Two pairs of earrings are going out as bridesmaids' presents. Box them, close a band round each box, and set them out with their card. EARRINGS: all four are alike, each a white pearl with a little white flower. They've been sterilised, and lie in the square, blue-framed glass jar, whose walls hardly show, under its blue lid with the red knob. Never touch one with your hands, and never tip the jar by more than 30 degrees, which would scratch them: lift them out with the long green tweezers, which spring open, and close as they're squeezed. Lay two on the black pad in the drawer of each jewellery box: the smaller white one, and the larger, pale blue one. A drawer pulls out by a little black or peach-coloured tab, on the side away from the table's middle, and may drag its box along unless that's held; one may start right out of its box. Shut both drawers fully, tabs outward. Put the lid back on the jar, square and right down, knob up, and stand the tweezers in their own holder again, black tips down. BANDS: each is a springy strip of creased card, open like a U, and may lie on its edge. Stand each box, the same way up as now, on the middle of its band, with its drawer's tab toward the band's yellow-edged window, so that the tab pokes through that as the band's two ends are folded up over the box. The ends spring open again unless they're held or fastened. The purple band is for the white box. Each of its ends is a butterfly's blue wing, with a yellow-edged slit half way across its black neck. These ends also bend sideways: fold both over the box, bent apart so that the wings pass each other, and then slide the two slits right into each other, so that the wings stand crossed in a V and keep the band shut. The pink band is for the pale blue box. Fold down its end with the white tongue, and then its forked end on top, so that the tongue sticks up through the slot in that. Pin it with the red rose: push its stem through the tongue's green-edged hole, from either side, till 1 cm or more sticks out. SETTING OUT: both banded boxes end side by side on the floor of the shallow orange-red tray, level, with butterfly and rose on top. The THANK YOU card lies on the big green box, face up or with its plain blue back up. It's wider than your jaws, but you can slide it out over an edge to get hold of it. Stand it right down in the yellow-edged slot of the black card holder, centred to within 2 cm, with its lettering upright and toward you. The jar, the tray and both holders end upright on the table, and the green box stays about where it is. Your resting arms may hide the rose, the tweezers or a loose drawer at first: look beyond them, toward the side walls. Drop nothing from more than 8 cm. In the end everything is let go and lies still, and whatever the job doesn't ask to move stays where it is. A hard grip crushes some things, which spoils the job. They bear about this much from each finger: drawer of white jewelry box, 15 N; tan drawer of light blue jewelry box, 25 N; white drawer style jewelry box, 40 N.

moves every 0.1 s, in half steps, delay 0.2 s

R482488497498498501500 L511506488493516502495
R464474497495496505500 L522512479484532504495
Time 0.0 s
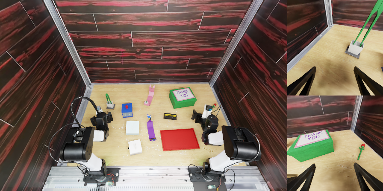C550 R600699380511527596599508486094 L419706379463543582592504539094

R436458492494490509490 L532510473481544508492
R420448489493488511490 L539504477483550508494
R410456487488486513487 L547494487485554511492
R406470482482486514492 L547490494485556511495
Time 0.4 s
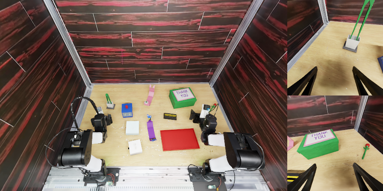C550 R591694378504529596599511493085 L422707375475548584597508524085

R404482479479486515488 L548492492484556512492
R403486477479486515492 L548492490484556512495
R402492479479486515489 L549492488485558511492
R400496478479488515492 L547492485485558511495
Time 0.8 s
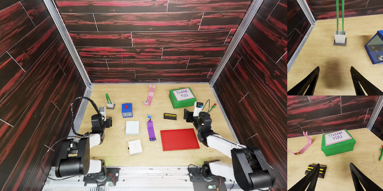C550 R571689375488537592598518506068 L429707373496555583599514495074

R400494480481488516488 L548492484485558511492
R401492482483488516492 L550492482485558511495
R401492484485488517489 L549496478485558509492
R399494484485488517492 L547498477483558508495
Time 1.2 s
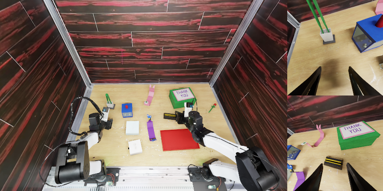C550 R555689371476543587596525514055 L434707371512562578594517472066

R393492482485484517488 L546498475483558508492
R391488484485484519492 L548496475483558508495
R390486486485484519488 L551500472481560508492
R389486483485482519492 L552506466480560507494
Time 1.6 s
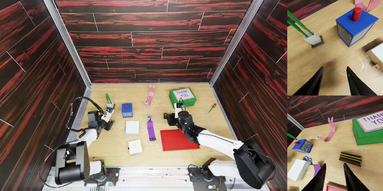C550 R537690368463549579592534522040 L440706369528568568583518447056

R387488481487482519488 L553506464480560505492
R385488480487480519492 L553504462480560505495
R381492481486480521489 L555502463480560505492
R378490485488480524492 L556500461480560505495
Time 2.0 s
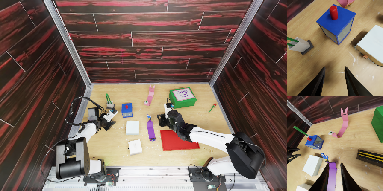C550 R517691364451552570586543528023 L446707365541576550563516424045

R380498483490480524489 L552500460480558505492
R380502483490480524492 L550502457479558503495
R384506484491480525493 L547502456476556504492
R388504487491480525500 L545502456476556506495
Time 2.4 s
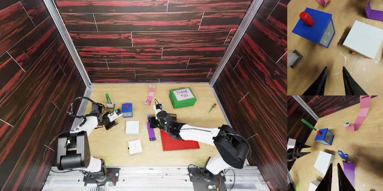C550 R500696361441554560579551532009 L452707363547582531539512409036

R401506491494484523493 L543506455476556506492
R411506491496486522495 L541510453476554506495
R440516493499490518500 L530534458481540503500
R462526494501492513500 L517554465485528502500
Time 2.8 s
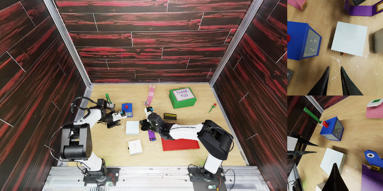C550 R488702359434554552574558535000 L457708360550586513516506402027

R477512500503496511500 L507544473489516501500
R484500500504498509500 L504530478492510500500
R488492497502498507500 L505512487496506499500
R490492497502498507500 L505506489
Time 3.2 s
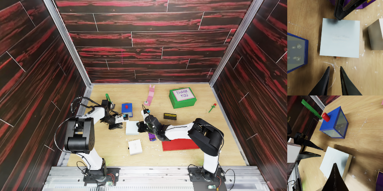C550 R485706359431552551571560536000 L459714357549587504506501400027

R493496496 L505506487494504498500
R493496496 L506506485494504498500
R493498494 L505506483494504498500
R493500494 L505506483494504498500
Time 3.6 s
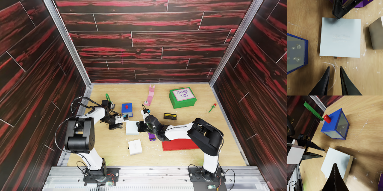C550 R484705359430550551570561536000 L459714358549587505506503400027

R495500495 L505506483492504498500
R493500494 L506504485492502498500
R495500495 L506504485492502498500
R493500494 L506504485492502498500
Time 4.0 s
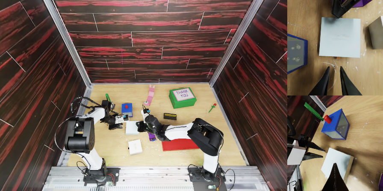C550 R484705359430550551570561536000 L459714357549587505505503400027

R495500495 L506504485492502498500
R493500494 L506504485492502498500
R492504492501496502507 L511514482492506500500
R490506489501494502500 L517524484492508500500
R489508487501494502500 L519526484492506500500
R491512485 L518526488492502500500
R493514488 L514518493
R492512490 L516512496
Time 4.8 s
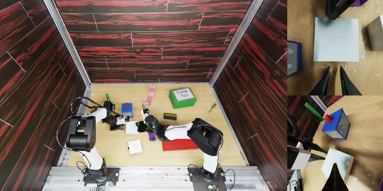C550 R484705358430550550570562537000 L462717356549587500501499400027

R492512492 L516510496
R492510492 L516510496
R492512490 L510508494
R492512490 L503508495
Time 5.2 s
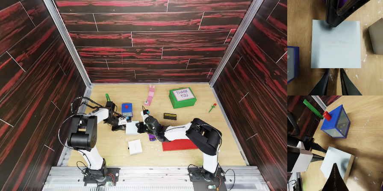C550 R483707358429550550570562537000 L464718356549587500501499400027

R492512490 L499506496498500499495
R492512490 L499506498500502500495
R494512492 L499506496498502499494
R496514493 L499506496498502499494
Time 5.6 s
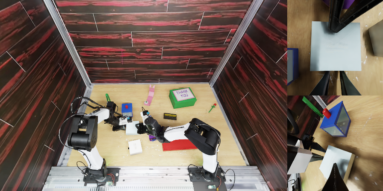C550 R483709357429550549569562537000 L465718356549587500501500400022

R510540486494498492500 L499506496498502499494
R524566477486498482500 L499504496498502499494
R534580472482498475500 L499504496498500499494
R544600466478498467500 L499504496498500499495
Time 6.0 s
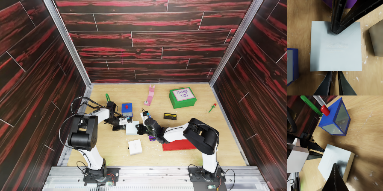C550 R483710356429550549569561537000 L465718356549587500501500400015

R544602466478498467500 L485504496
R546604465478498467500 L472504497
R546604465478498467500 L462502496
R549606463476498465500 L451502498
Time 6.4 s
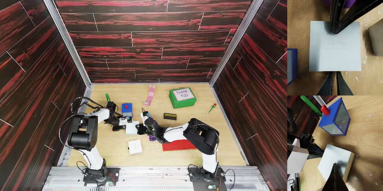C550 R483710356429550549569561537000 L464719356549587500500500400010

R549608463476498465500 L451502498
R551612462474498464500 L453502496
R552614460475498462500 L456500495
R554616460475498462500 L456496495
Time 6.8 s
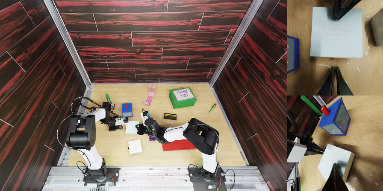C550 R483710356429550549569562537000 L457719356549587501501501400010

R554618458473498462500 L470494496
R557622457473498460500 L483496495
R529564477485498478500 L493496494496504499514
R503504495497498495500 L495496495496502499514
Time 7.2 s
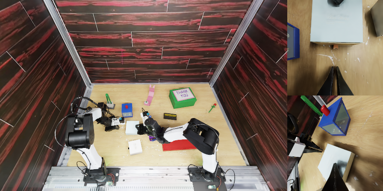C550 R483710356429550549569562537000 L452719356549587501500501400013

R491478502503498505500 L495496497496500499508
R481452509509498513500 L497496497
R486450507506498508500 L497496497
R491448504503498505500 L495496497
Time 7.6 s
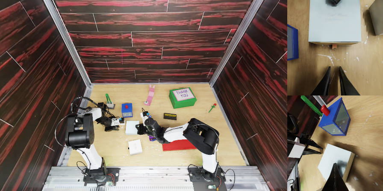C550 R483710357429550549569562537000 L452719356549587501499501400023

R491436502 L495496497
R491426502505498505500 L495496497
R491434504505498505500 L497496497
R491448504505498505500 L495496497
R496480501501500502500 L496496499
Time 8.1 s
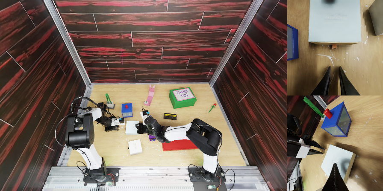C550 R483705356429550549569562537000 L452719356549587501499501400023

R499502498500500500500 L496496499
L496496499
L496498499
L496498499
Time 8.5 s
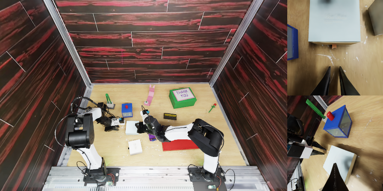C550 R483705356429550549569562537000 L452719356549587500500500400023

R497498497 L496498499
L496498499
L496498499
L498498499
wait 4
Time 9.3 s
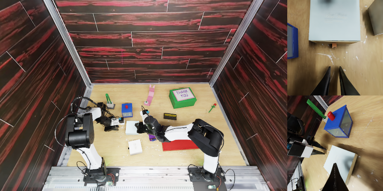C550 R483704356429550549569562538000 L451719356550587500500500400023

hold
R500506500502498499500 L525494500501500496500
R501508498504494499500 L549490501504500493500
R499512498504496499500 L562488502504500493500
R500514500505496497500 L566488501506500493500
R499514502502500499500 L558486501506496493500
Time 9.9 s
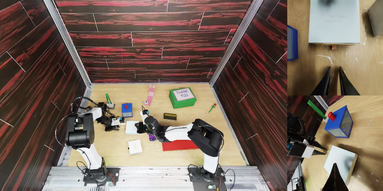C550 R483705356428549549568562539000 L455719355550587498499499400023

R499514504500502500500 L551484503506496493500
R499514504 L540488504505494497500
R499514502 L528494505506496500500
R502514501 L524502502504496501500
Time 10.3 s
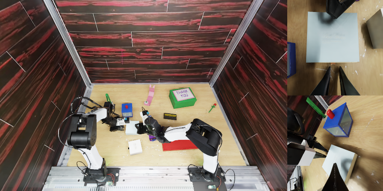C550 R482707356428549549569562539000 L463719355550586498499499400023

R500514500 L521510497502496501500
R499510502 L518508496
R499508502 L511506497
L501498502
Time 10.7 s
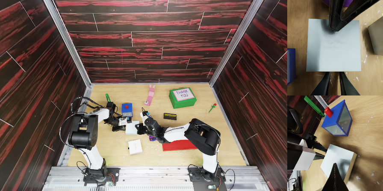C550 R482709356428549549568562538000 L465720355550586498499498400023

L497494505
R502504501 L497494505
R502504501 L501494504
R502504501 L501494504
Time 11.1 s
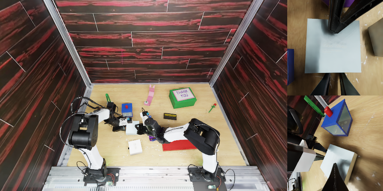C550 R482708356428549549568562539000 L465720355550586498500498400023

R499504502 L501494504
L500494506
L500494506
L500494506
L501494504
L501494504
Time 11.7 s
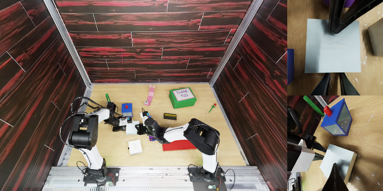C550 R483709356428549549569562538000 L465720355550586498500498400023

L501494504
L501494504
L501494504
L501494504
L501496504504502501495
L501494504504502501495
L501496504504502501494
L501496502502502501494
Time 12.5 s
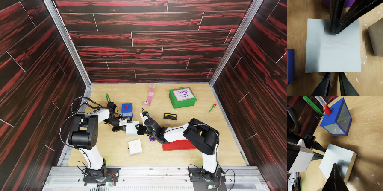C550 R483709356428549549569562538000 L465720355550587498500498400018

L501496502502502501494
L499496502502500501495
L500498500502500501495
L500498500502500501495
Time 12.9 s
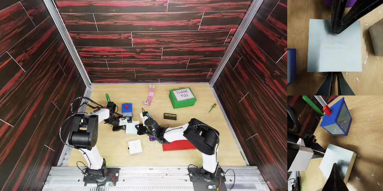C550 R483709356428549549569562538000 L465719356550587499500499400011

L501498498500502500495
L501500498500502500495
L501500498500500500495
L502500499500500500507
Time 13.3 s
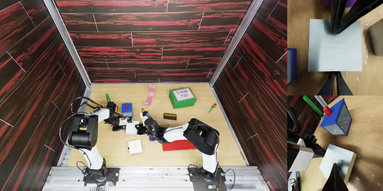C550 R482709356428549549569562538000 L465719356549587499500499400009

hold
hold
hold
R503508497497498497500
